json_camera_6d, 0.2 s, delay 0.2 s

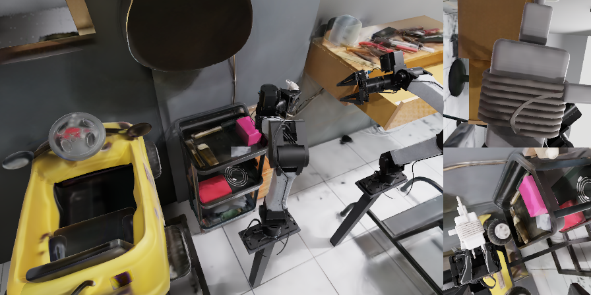R 477 -221 1045, -85 12 51, 42 73 54, 68. L 298 -204 1033, 81 -41 41, 0 -70 -71, 29. Camera 912, 0 -68 -73
{"right": {"position": [0.477, -0.221, 1.045], "rotation": [0.307, -0.676, 0.670, 0.425, 0.727, 0.539], "gripper": 0.068}, "left": {"position": [0.298, -0.204, 1.033], "rotation": [-0.582, -0.577, 0.573, -0.002, -0.703, -0.711], "gripper": 0.029}}

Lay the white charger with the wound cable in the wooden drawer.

{"right": {"position": [0.409, -0.230, 1.042], "rotation": [0.073, -0.716, 0.695, 0.146, 0.697, 0.702], "gripper": 0.070}, "left": {"position": [0.299, -0.203, 1.033], "rotation": [-0.581, -0.585, 0.567, 0.005, -0.698, -0.716], "gripper": 0.000}}
